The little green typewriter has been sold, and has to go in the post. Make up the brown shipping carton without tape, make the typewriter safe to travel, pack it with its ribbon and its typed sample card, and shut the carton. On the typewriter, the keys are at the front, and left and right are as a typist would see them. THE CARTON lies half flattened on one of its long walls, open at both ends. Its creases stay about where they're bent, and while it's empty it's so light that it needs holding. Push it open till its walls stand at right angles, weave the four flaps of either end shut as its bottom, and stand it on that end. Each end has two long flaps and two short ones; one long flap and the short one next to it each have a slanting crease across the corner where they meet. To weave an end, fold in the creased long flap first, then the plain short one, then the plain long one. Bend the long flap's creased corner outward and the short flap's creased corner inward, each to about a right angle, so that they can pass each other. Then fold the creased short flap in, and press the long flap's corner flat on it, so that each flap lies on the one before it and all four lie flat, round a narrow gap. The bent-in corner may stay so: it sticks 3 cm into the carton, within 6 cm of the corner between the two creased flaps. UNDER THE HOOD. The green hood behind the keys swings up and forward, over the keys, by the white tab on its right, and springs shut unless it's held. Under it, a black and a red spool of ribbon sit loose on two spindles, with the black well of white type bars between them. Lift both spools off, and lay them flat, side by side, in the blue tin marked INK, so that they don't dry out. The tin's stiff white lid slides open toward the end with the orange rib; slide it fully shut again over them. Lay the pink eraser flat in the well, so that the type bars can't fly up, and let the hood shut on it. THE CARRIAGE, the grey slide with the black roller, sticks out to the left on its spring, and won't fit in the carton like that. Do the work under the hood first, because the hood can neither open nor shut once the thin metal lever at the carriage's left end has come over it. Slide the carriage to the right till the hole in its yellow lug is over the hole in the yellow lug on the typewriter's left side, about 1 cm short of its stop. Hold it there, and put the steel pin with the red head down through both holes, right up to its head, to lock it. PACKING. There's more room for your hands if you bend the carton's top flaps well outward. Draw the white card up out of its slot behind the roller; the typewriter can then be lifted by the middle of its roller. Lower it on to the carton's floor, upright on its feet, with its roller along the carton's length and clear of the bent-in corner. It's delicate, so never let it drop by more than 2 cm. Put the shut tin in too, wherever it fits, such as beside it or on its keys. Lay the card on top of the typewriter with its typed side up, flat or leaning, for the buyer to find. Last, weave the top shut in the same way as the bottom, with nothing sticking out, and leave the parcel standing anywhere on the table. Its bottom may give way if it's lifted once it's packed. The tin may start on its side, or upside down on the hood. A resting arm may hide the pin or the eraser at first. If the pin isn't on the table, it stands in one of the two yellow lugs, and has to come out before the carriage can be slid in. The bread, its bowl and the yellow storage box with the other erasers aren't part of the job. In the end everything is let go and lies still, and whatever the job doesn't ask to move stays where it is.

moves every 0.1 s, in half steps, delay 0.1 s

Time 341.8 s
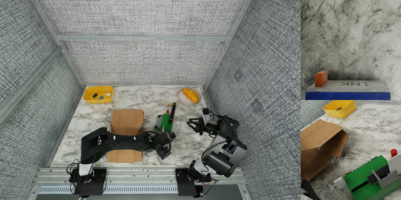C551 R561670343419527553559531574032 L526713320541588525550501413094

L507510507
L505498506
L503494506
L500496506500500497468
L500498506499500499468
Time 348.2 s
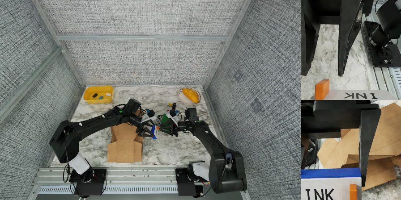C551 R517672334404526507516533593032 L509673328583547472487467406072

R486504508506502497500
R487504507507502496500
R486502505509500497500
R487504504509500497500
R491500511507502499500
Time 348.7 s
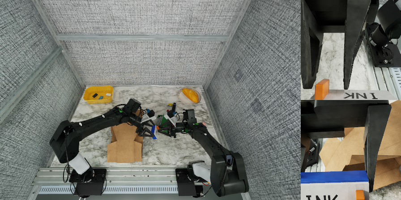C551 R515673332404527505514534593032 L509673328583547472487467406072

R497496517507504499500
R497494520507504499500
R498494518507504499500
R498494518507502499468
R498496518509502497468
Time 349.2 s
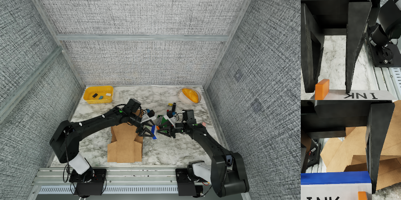C551 R515674332404526505514535593013 L509673328583547471487467407072

R497496517509502497486
R497494514507502499494 L501504504
R498492513506502500494 L501502504
R497494511504502499494 L500504503
R498494510 L500502503
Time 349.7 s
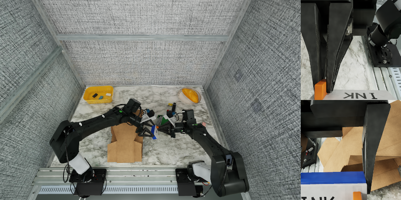C551 R515674333404527506515533593006 L509673328583547471486467407072

R498494507
R500494506
R500494506
R500494506
R500494503
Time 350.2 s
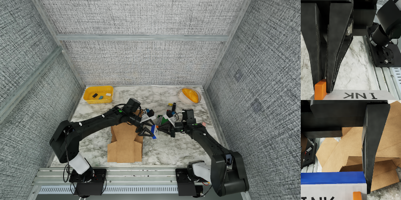C551 R514674334404527507516532593006 L509673329584547472486468406072

R500496503
R500496503
R501496501 L500502497
L502502496
L502504496
L502504496
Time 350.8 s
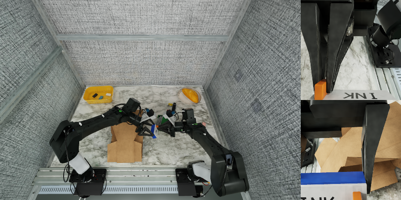C551 R514673334404528507516531594006 L509673329584547472486468406072

L502504496
L500504494497500503521
L502504496497500503521
L483494488497504503516
R500510492 L465480481496510501500
R519518477494496497494 L470482501511502506500
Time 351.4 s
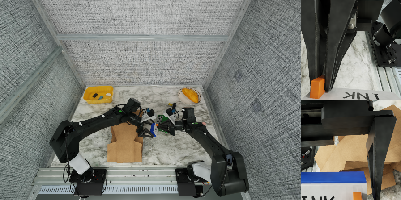C551 R514671336404527508517532593006 L508675329582550473489467406091

R535522464487494495494 L481482521527496511500
R554522479485508490494 L501482527542492513500
R564514500486520485494 L512486524550490518500
R561524500482526481494 L519500518552490523484
R557534496481528477494 L524506516552492526484
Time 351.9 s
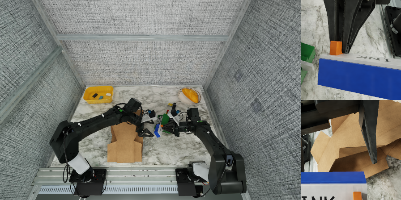C551 R524674336407534515528537589006 L509678333576564487497484401085

R554540493478528474494 L521506522553490524476
R554544493477530472494 L519504526553488524485
R557546493474532472494 L520508527552488526478
R558546495472532474494 L523506530550488524485
R560546496472534474494 L525506532550488524478
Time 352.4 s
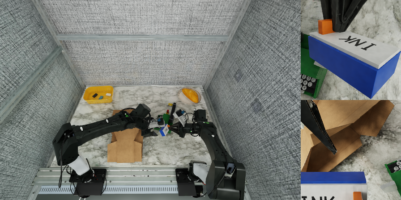C551 R534679337418550529551538577006 L514681334564576512502513401048

R560546496472534474494 L522508532552488526485
R560542496474534472494 L523506530552488526478
R560540496475534474494 L525504532552488526485
R561538498475534474494 L525502532552488526480
R562536502475536474494 L523502530552488526487
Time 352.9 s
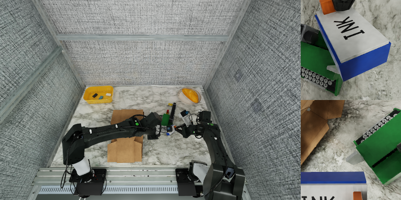C551 R545685339435565538572538559006 L520686336548579537503540409014

R565534505477536472494 L523500530552488526486
R568530508478536474494 L523500528552488526494
R569532509478538474494 L523498528550488527500
R571536508477538472494 L523498528550488527500
R568540505475538474494 L522498526550488527500
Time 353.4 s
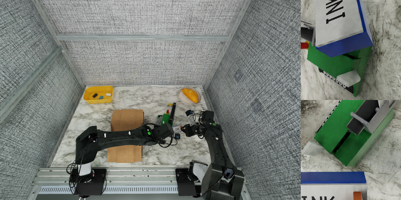C551 R556690341454578542588531537006 L526690337533572561498565424000

R569538506477538472494 L518502525550488530500
R569534506480538473494 L522510515543492528500
R569532506480536473494 L529514508537494525500
R568532505480536473494 L517508512525496518500
R566532506480534473494 L501498518515496513500
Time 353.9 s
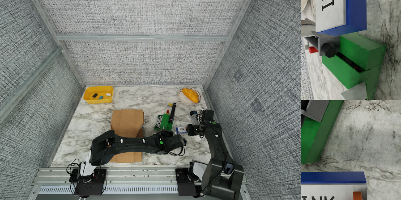C551 R566696342475589539597521513006 L532695337520560577489580441000

R566530503481536471494 L491488520508496509500
R565530502481534471494 L494484517507498504500
R561530503482532473494 L494488514504498504500
R556528504484530474494 L493492513503498506500
R547522503487524477494 L493492513
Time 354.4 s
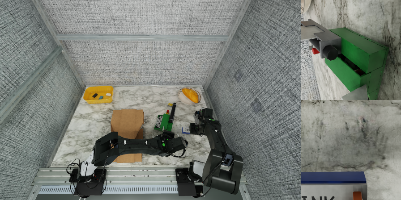C551 R576701342495595531599508490006 L532694338519558579488581443000

R531522501491514484494 L493492513
R520520501493508490494 L493496510
R513524499493504493494 L493500507
R509526495492502494494 L494502503
R506530492492500494494
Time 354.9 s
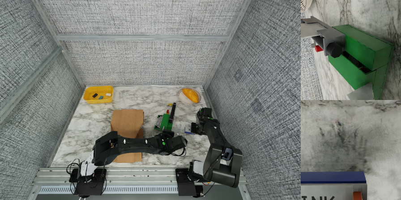C551 R580704344502596529598503483006 L531693339517558580487582444000

R505532487490498495494
R503532486490498495494
R500530483489498497494
R500524483490498495494
R500522483492498497494
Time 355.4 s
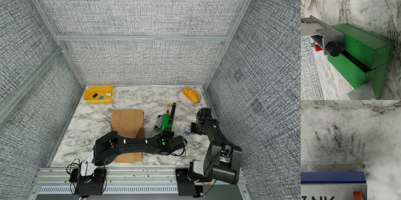C551 R580705345503596529598503482006 L531694339517558580486582444000

R499522482492498497494
R501522480490498498494
R500518483490498498494
R502510490493498498494
R499504493
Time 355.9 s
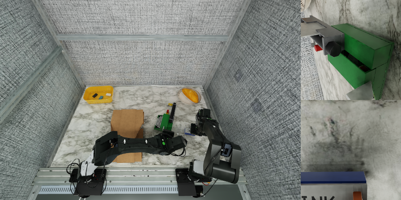C551 R580708343503597526598501482006 L531694339517558580486582444000

R497502494
R497502494
R499502496
hold
hold
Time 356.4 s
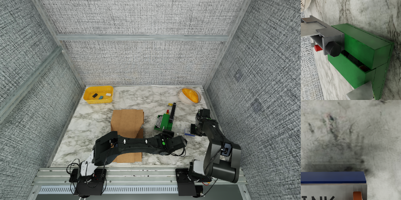C551 R580708342503597525599501483006 L531694339517558580486582444000

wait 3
R503504506504500499494 L504512510500502497500
R502508511506500497494 L506526521500502494500
R504516513507500499494 L505544528
R504520516507500499494 L499562528
R503530509504500499494 L497572523496502504500
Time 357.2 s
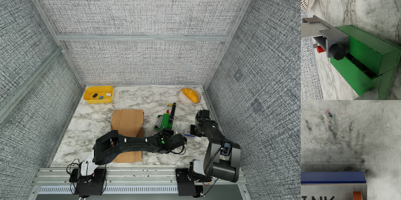C551 R580711342504597525599501483006 L531697344517556581489583445000

R501538504500500500494 L494570517496502507500
R501526504 L501540507497504503500
R500524500 L507516499
R504522499 L501494499499508496500
R510522499500500500494 L496484501499510493500
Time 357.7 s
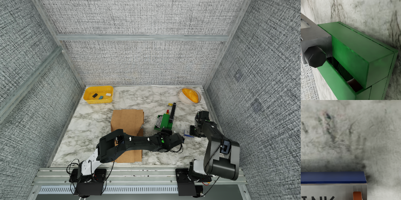C551 R580712343504597526599501483006 L531703347516557581487582445000

R524514505503496500494 L479478504497514494500
R534510509504492502494 L469464508497516494500
R554510504503492500494 L470444509499518490500
R565510502503494500494 L473438512502518487500
R574510499504494499494 L470450512503518489500
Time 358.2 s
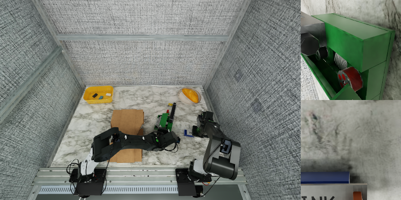C551 R586712342502597526599502485006 L524702348521558579483582445000

R578510495503494497494 L469462510502518490500
R575510495502496496494 L467474509502520493500
R574508494500498494494 L467480509502520493500
R561490498502500490494 L459498509500520494500
R551470499503504489494 L449512507500518497500
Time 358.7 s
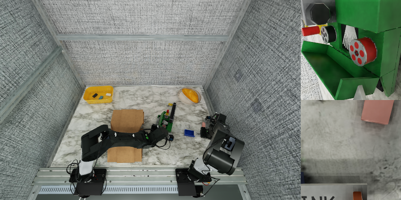C551 R598713340499596527599505484006 L515701352527557578480582447000

R540468501503504489494 L462510503499516496500
R524482499499502493494 L490500498499514496500
R509498497497500497494 L517488495500512494500
R504500499499500499520 L521482491499512493500
R504498502499500499520 L519484491499510493500
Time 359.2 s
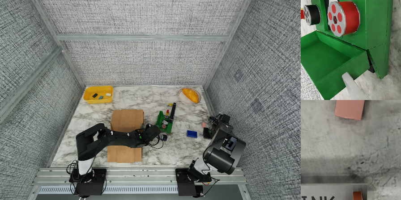C551 R601712338503597525599501484009 L508705354527558577476581447000

R504498502501500499516 L517484492499508493500
R504498502 L519484491499508493500
R504498502 L516486491499508493500
R503498503 L516486491499508493500
R493478496497498503500 L512488492499506493500
